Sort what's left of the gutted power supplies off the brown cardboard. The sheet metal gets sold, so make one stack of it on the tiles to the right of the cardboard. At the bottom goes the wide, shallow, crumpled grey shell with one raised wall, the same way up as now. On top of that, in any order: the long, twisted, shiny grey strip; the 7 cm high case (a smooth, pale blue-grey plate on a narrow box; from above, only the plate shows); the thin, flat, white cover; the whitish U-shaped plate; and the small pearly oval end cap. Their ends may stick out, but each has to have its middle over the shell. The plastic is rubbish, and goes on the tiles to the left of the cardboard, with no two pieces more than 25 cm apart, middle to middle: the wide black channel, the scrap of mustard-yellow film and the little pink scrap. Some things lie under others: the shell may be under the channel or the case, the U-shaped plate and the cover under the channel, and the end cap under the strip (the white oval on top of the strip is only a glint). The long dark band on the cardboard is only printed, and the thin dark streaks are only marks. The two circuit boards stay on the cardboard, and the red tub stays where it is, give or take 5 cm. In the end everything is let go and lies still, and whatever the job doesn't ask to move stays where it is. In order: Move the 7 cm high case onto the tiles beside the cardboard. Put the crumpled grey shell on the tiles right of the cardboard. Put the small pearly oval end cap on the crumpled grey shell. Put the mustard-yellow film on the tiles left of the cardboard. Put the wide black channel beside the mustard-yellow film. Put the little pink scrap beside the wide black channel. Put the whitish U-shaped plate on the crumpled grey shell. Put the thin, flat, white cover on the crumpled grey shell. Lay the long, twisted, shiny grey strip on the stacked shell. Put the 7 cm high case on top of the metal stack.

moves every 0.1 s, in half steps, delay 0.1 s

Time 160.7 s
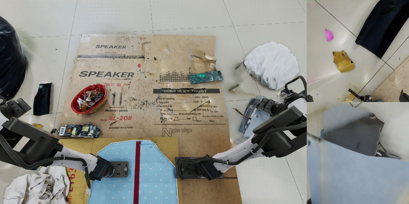C567 R648695322513595530585505447086 L348668307472591529570499571092

hold
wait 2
R500504500
R500508500
R498506501
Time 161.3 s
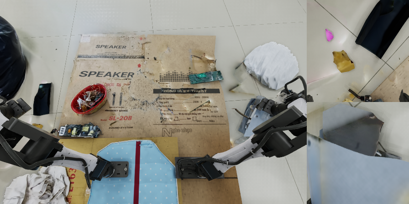C567 R648695322513595530585505447086 L348668307472591529570499571092

R498506501
R498506501
R498506501
R498506501
R498504501
R498504501
R498504501
R498504501
R498504501
R498504501
R498504501
R498504501
R497504499500500500514
R497502499500500500506
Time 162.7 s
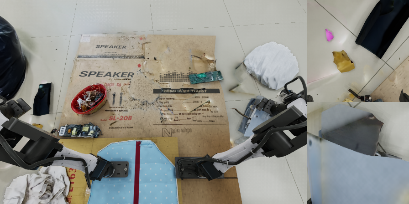C567 R648695323514594530585504447086 L348668307472591529570499571092

R497502499501500502505
R500494500
R501492502
R503492501
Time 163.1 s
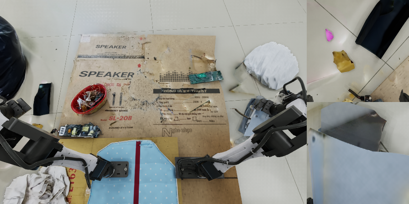C567 R648697322513595530585505447091 L348668307472591529570499571092

R503492501
R503492501
R503492501
R503492501
R504492499
R504494501
R504492501
R504492501
R504494501
R504492501
R504492501
R504494501
R503494501
R507492502
R509488501
R508488499502500499500
R505494496501498502500
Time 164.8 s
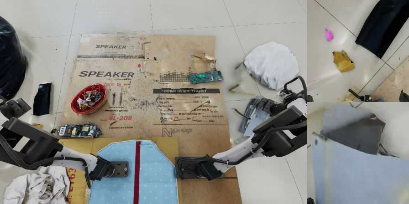C567 R648695323513594530585505447091 L348668307472591529570499571092

R502498495
R505500496
R504504494
R504504492
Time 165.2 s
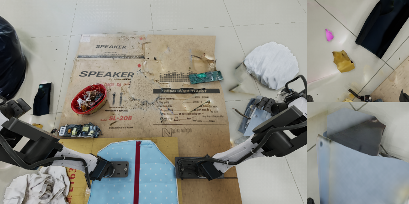C567 R648694323512594531585506447091 L348668307472591529570499571092

R504504492
R504504492
R504504494
R501504497
R499504498
R499504498
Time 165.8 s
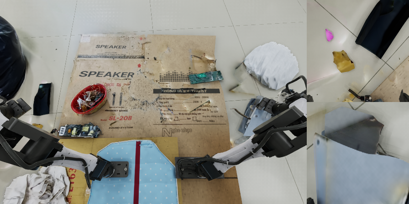C567 R649694323512594531585506448091 L348668307472591529570499571092

R499504498
R500504500
R500504500
R500504500
R500504500
R500504500
R500504500
R500504500
R498504501
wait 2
R506488498502500499500
R512474498504502499500
R518454496506500498500
